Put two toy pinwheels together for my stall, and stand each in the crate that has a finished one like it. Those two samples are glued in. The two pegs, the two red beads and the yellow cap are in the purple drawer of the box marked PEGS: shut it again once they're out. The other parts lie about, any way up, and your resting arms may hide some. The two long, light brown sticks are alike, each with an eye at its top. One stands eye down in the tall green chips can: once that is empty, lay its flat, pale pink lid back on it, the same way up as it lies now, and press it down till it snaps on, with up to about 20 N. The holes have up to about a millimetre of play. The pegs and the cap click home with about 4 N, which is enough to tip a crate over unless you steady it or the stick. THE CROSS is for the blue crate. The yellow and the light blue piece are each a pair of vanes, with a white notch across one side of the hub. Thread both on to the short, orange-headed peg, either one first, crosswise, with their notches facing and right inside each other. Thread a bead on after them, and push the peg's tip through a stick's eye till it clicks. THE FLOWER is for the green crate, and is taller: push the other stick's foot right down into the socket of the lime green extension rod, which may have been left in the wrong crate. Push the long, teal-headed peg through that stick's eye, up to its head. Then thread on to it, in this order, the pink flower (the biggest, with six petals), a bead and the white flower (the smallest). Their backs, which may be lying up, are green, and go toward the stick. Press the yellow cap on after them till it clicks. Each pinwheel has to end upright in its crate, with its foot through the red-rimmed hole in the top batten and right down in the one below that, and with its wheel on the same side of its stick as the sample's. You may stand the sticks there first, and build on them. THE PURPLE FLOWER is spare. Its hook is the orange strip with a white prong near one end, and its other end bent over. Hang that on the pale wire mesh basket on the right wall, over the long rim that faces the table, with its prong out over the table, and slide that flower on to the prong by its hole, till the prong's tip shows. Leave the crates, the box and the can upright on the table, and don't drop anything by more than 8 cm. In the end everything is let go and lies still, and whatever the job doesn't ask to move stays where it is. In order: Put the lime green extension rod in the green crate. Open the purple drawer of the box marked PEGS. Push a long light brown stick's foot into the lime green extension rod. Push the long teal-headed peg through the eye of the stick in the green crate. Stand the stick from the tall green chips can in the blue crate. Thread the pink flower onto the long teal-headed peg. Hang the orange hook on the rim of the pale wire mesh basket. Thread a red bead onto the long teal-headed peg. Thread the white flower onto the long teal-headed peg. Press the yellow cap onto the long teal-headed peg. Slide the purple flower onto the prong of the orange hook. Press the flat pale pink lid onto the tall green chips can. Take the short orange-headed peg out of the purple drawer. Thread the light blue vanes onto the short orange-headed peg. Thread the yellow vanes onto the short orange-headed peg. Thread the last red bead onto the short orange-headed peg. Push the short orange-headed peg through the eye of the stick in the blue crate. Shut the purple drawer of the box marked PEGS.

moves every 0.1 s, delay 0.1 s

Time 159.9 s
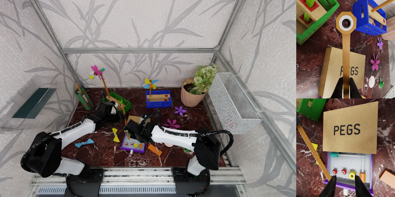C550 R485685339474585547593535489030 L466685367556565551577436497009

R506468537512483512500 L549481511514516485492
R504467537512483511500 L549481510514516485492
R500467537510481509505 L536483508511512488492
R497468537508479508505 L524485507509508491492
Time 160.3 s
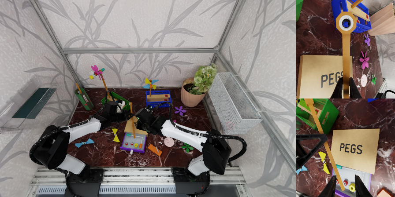C550 R490679351462579549590544500032 L478683369568555548569430483009

R493466537508478507500 L514486505507505493492
R487468540505476507500 L511489504506504494492
R486476538502476506500 L509492502504504495492
R487483533500477505500 L509494501503504496492
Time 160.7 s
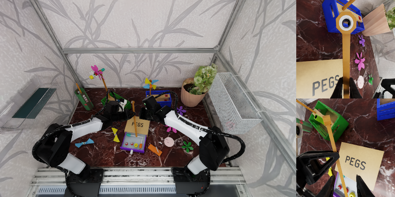C550 R489671366450575544586549514035 L479680370571551549566428479009

R491489518500481504500 L507497500502503497492
R490494510500483504500 L505499500501502498492
R490496509501486504500 L503499500
R490497513501488504500
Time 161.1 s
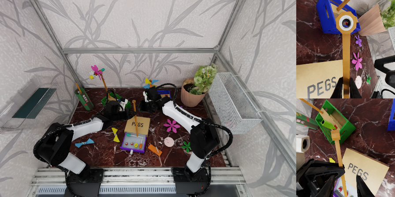C550 R486670373443574535582552523035 L481679370574548548563427476009

R493497513502491504500
R495496511502492503500
R495494509503493503500
R495493510503493503500
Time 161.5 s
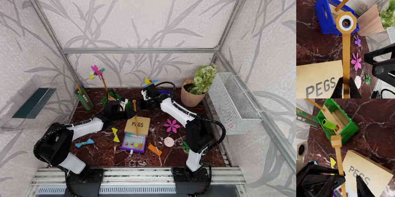C550 R485672376440574531580554526035 L481679370574547548563426475009

R496494510503493503500
R497495510503494503500
R498495508503494503500
R499494505503495503500
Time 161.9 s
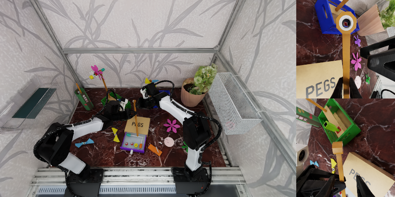C550 R483673379439574529579555528035 L481679370574547548563426475009

R499492504504496503500
R499491503504496503500
R499491503504496502500
R499492503504497502500
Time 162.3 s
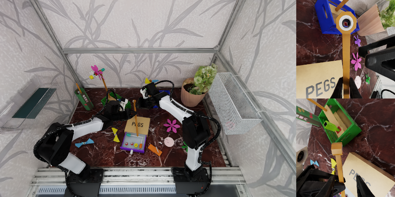C550 R483673379438573528578556529035 L481679370574547548563426475009

R500492503504497502500
R500494503503498502500
R499494502502499502500
R499495502
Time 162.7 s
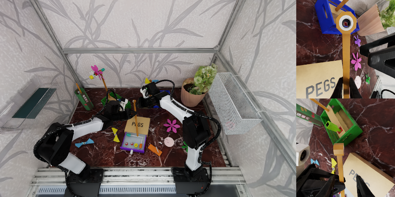C550 R484672379436572527577556532035 L481679370574547548563426475009

R498496501
R499497501
R500497501
R500498500
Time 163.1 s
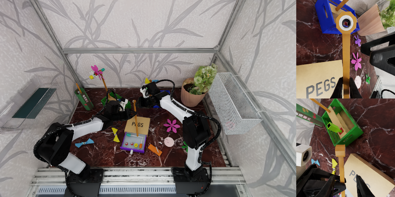C550 R483671380436571528576556532035 L481679370574548548563426476009

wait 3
R494502500500499499500
R489505501
R486507502499498499500
R488513501498498498500
R489519501496499497500
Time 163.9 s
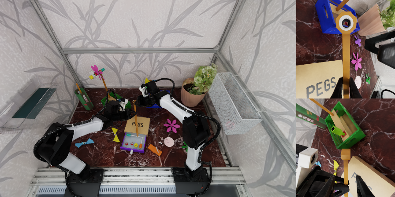C550 R481669381434570529575556534035 L481679370574548548563427476009

R492520500496499496500
R493518500496499496500
R493518499496500495500
R494520498496500495500
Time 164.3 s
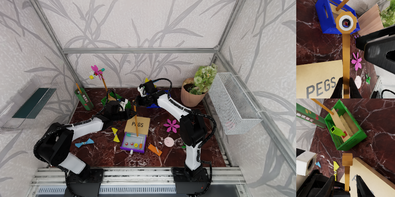C550 R478671382434570528575556535035 L481679370574548548563427476009

R495521498495500494500
R498520498495501494500
R500518498496501495500
R501517496496501495500
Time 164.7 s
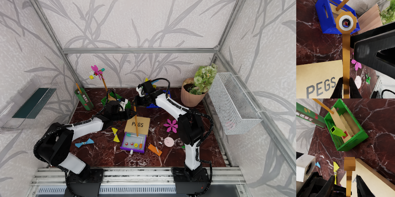C550 R477672383435571527575556535035 L481679370574548548563427476009

R501516496496501496500
R501516496496501496500
R501516496496501496500
R501516496496501496500
R501513497497501497500
R502508498498501498500
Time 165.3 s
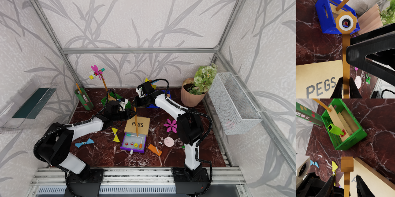C550 R477675382437574525577554533035 L481679370574548548563427476009

R502504499
R501502499
R501502499
R501502499
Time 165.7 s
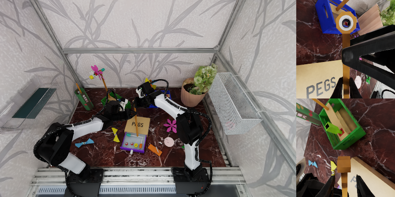C550 R477676382438574525578554533035 L481679370574548548563427476009

R501502499
R500500499
hold
hold
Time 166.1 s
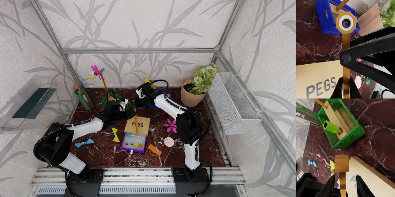C550 R477677381438575525578554532035 L481679370574548548563427476009

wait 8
R500498500500500500465
R500499500500500500465
R500499500500500500486
R501499501500500500493
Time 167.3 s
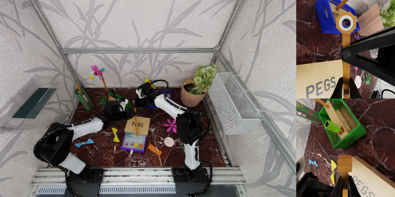C550 R477676381437574524577554533008 L481680370574548548563426476008

R501499501500500500493
R501499501500500500493
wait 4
L499499501501500500518
L500499500501500500518
L500499500501500500515
R499498501
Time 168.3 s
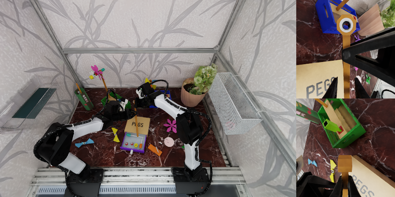C550 R477677381438575524578554532008 L481680370573548548564427476025

R498497502
R498497502
R506488499 L489493493
R514479497 L479486486
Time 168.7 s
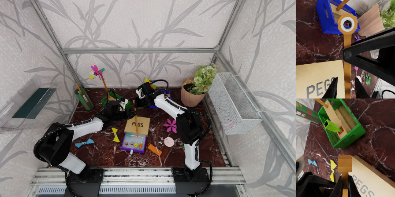C550 R477676381438575524578554533008 L481680370573548548564427476025

R520468500503500502493 L477487478503504504500
R523455505507501505493 L479490475505506509500
R517455505508500506493 L487500479503506509500
R512454508510499507493 L498517481503508513500
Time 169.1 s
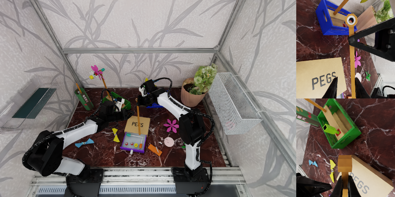C550 R484669384438573529578554530008 L476673365573546550565431468025

R510456511510498508493 L507527483504509516500
R508465509508498507493 L508526487504508515500
R506474504506498505493 L507527487507509516500
R501480498505497504493 L503528488509508518500
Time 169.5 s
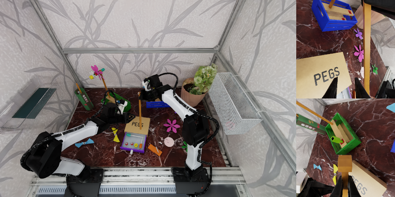C550 R487661388436569534576556532008 L479678361572552546569442457025

R499484495504497503493 L501527487512510520500
R498485495504497503493 L500526485513511521500
R498485496504497503493 L496525486513512521500
R498485496504497503493 L493525486513512521500
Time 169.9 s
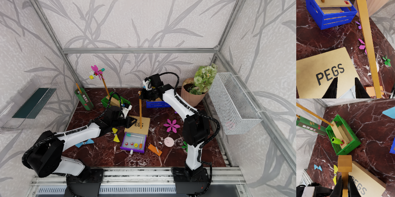C550 R487660388435568534576556533008 L481683358568557546572461443025

R499487497504497502493 L491523485513513521500
R499492498503498501493 L490522484513513521500
R499498500 L489519484514514521500
L488516484514514520500
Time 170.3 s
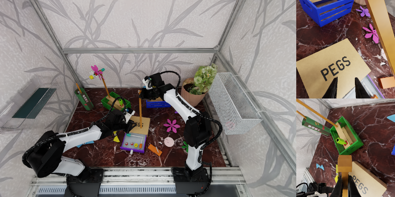C550 R487656387433566534574557536008 L479690354562563546569484429025

R500502501 L487512484515515520500
R500503501 L487512484514515520500
R500503501 L486512484514515520500
R500503500 L486513484513515520500
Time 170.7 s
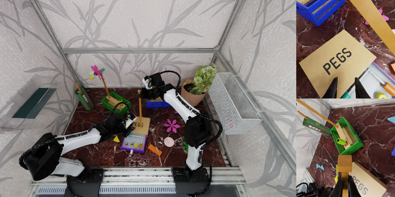C550 R486656387433565535574556537008 L477693350558567547558507419025

R500503500 L485514484513516521500
R500503500 L484513485513516521500
R501503500 L484513485512516521500
R501503500 L483513484512516521500
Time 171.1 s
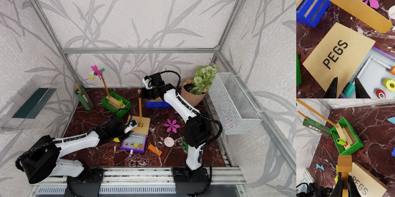C550 R486656387433565535574556537008 L473696346553570548541528414025

R500503500 L484513484511516521500
R500503500 L483513484511516521500
R500503500 L482513485510516521500
R501503500 L482512485510516522500
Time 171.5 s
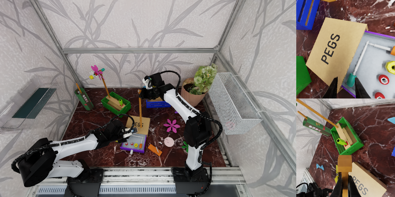C550 R486656387433565535574556537008 L470699342548573549520545413025

R501503500 L482510485509516523500
R500502500 L482509485508515522500
R500501500 L484508488505511517500
L486511493502506514500
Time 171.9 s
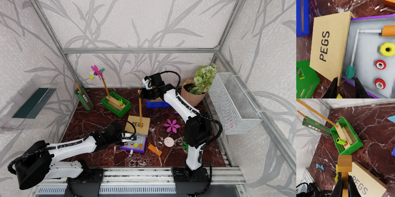C550 R486657387433565535574556537008 L467699340542575550498556418025

L490513497499503512500
L493514498498502511500
L495514500497501510500
L498510502498501509500
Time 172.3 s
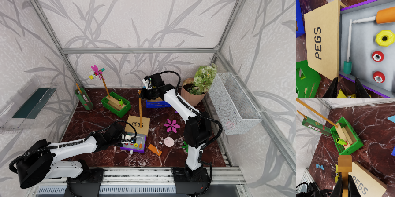C550 R486657387433565535574556537008 L465703339536579550489556418025

L499505503499500506500
L499503501499500504500
L498501499
L499501498
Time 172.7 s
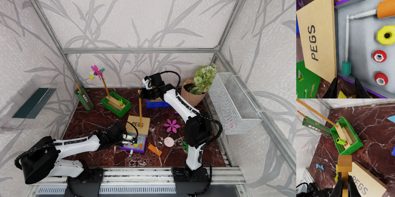C550 R486657387433565535574556537008 L465704341533580550486556418025

L499501498
L499501498
L499501498
L499501498
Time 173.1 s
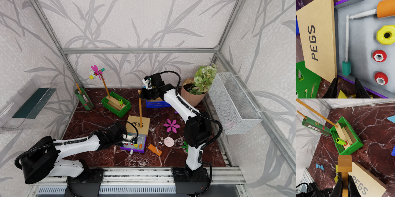C550 R487657387433566535574556537008 L465704340532581550486556418025

L499501498
L499501499
hold
hold
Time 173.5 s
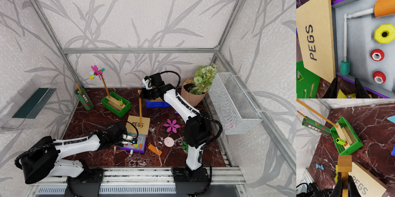C550 R487657387433566535574556537008 L465705340531582549485555418025

hold
hold
L501504504499499501500
L503508507498499502500
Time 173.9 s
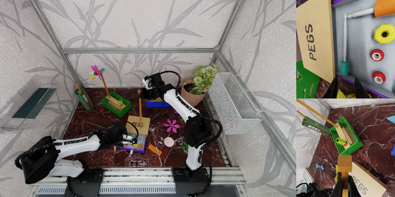C550 R487657387433566535574556537008 L465705340531582548486554417025

L504511510497498504500
L504510510497498503500
L503506509
L500505507498499502500
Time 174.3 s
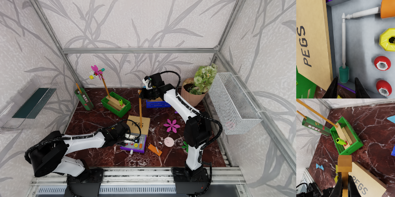C550 R487657387433566535574556537008 L467708342527585545484551415025

L499506506498499502500
L499506506498499502500
L498508505498499503500
L497509504497499503500
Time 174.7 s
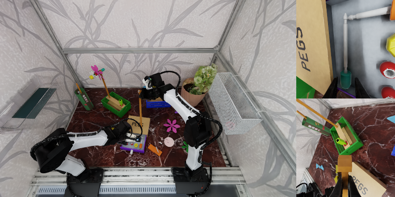C550 R487657387433566535574556537008 L468710343526586544483549414025

L497509505497499503500
L496506503498499502500
L496503502
L496502501
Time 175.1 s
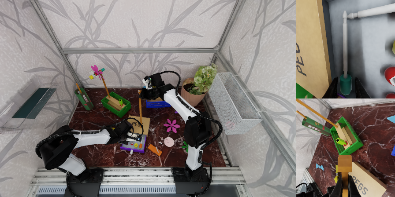C550 R487657387433566535574556537008 L468711344524587543483547414025

L496502501
L496502501
L496502501
L496502500
L497502500
L497502500
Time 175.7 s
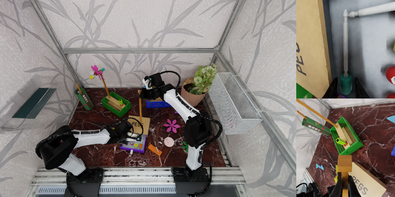C550 R487657387433566535574556537008 L468712345524587543483547413025

L497502500
L498502500
L498502499
L498502499500500501474
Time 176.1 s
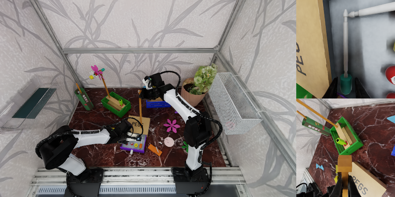C550 R487657387433566535574556537008 L468712345524587543484547413025

L498502500500500501474
L498502499500500501482
L499502499500500501482
L499502499500500501482
L497494495502501499490
L495486492504501496490
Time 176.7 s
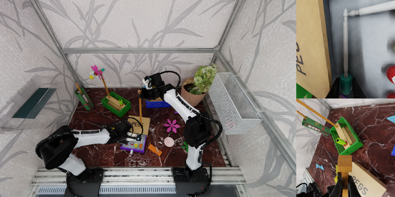C550 R487657387433566535574556537008 L468712345524587543484547413019

L493479488506501494490
L495472487507502492490
L500475493506502493490
L502485495504502496490
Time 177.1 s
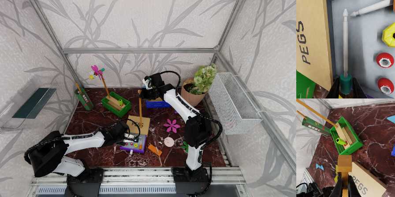C550 R487657387433566535574556537008 L464706342528584547486552416019

L503494497502501498490
L503496496
L503495497
L504495498501501497490
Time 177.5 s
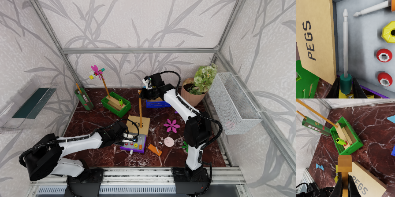C550 R487657387433566535574556537008 L464706342528583548486553416019

L504495498501501497490
L504495499501501497490
L504496500
L503497500
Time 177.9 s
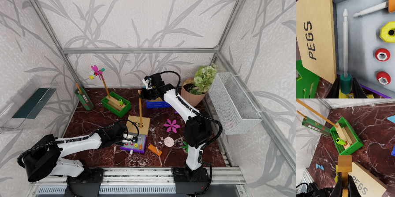C550 R487657387433566535574556537008 L464705341529583548486554417019

L503499500
L503499500
L502499501
hold
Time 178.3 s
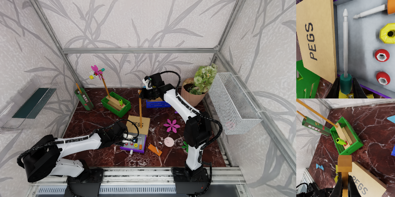C550 R487657387433566535574556537008 L465705341529582548486554417019

hold
hold
hold
hold
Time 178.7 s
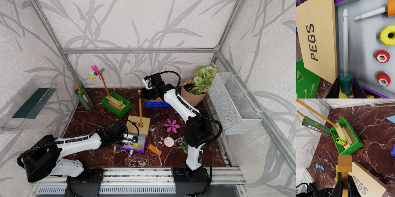C550 R487657387433566535574556537008 L465704341530582548486554417019

hold
R507497492502493499492 L502485501500502499490
R515493483503486498492 L504470502500504498490
R515492479504485498492 L505467502500505498490
R519485470506480498492 L509466506500510495490
R520477461508475500492 L509475507499516494490
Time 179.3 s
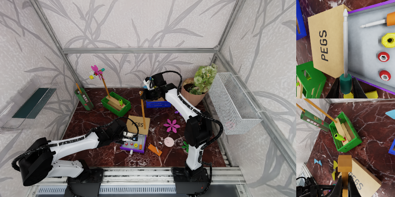C550 R491658384432568529572554544008 L468695342537579549486556419019

R522473453510472501492 L509483507499520493490
R523472449510471502492 L513482507501523491490
R516479457508476503492 L514484504502520492490
R514482455507476504492 L518479505505520491490
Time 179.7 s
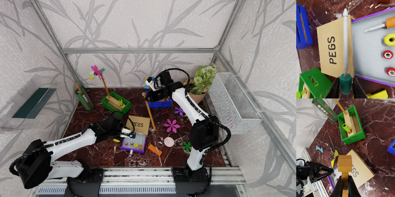C550 R498651374427565519560549564008 L468692345549577540478556420019

R514484453507476505492 L520476507507520489490
R512485457506479504492 L517478508506517490490
R512482453507479506492 L517476509507518490490
R512480450508478507492 L519474509507519490490
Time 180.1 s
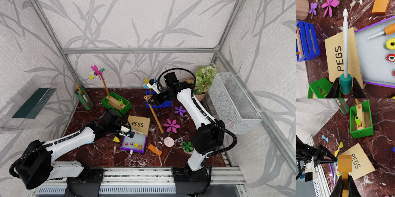C550 R502648365423563510547545576008 L472687346561571535472561426019

R511482452506480507492 L518476508507517491490
R510485448506480507492 L519475507506517490490
R508489444505479506492 L520474506505517490490
R508492440505479505492 L521473506505517490490
